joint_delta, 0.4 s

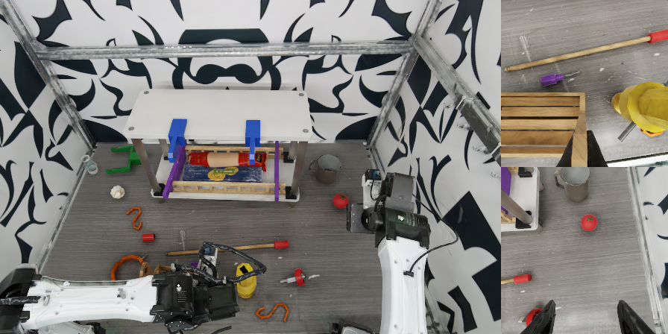R joints -17 62 65 -58 -7 -10, 271 -364 225, 57 -6 -82, -9 -100 1, 61. L joints -83 88 65 -57 -34 -69, 137 22 137, 57 -7 -82, -15 -99 -1, 8. Camera -110 -83 889, 63 0 -77, -1 -100 -1

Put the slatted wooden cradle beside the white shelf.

R500500500500500500501 L499480583414472511492
